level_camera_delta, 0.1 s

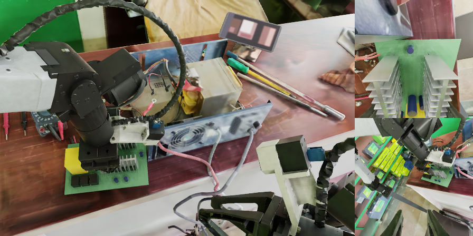R 86 335 113, -82 36 44, 57 53 63, 34. L -77 503 279, 13 99 10, 13 9 -99, 68. Camera 573, 10 80 60, 99 -12 0

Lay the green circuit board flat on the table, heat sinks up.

R500500500500500500501 L477489481494512509489
